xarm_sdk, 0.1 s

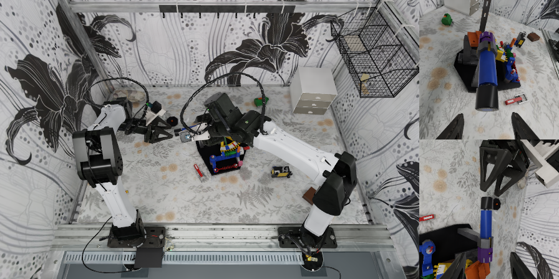R 311 80 250, 42 58 -70, 75 22 63, 50. L 362 206 160, 8 -89 -44, -95 -21 25, 51. Camera -125 39 903, 52 1 -86, 0 -100 -1
right.set_servo_cartesian([310.9, 80.1, 250.2, 138.0, -19.9, 123.4])
right.set_gripper_position(459)
left.set_servo_cartesian([361.6, 205.7, 159.6, 150.5, -59.4, -51.7])
left.set_gripper_position(469)

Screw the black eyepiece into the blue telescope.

right.set_servo_cartesian([311.0, 80.0, 250.3, 138.0, -19.9, 123.4])
right.set_gripper_position(467)
left.set_servo_cartesian([362.7, 200.5, 158.7, 150.3, -59.1, -51.7])
left.set_gripper_position(481)
